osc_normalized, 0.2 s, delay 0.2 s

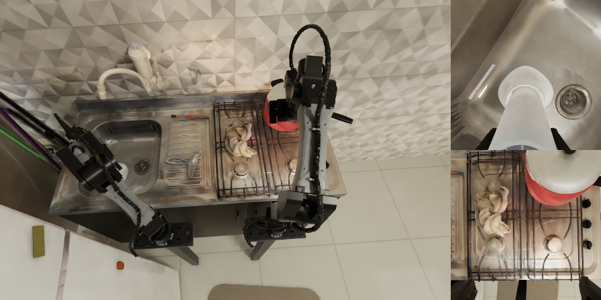R 274 -237 345, 45 2 -89, 1 -100 -2, 93. L 324 479 48, 30 23 -93, 59 -81 -1, 47. Camera -186 -29 945, 50 -1 -86, -6 -100 -2

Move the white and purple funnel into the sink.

[0.000, 0.000, 0.000, 0.000, 0.000, 0.000, -1.00, 0.004, 0.003, -0.009, 0.000, 0.000, 0.000, 0.12]
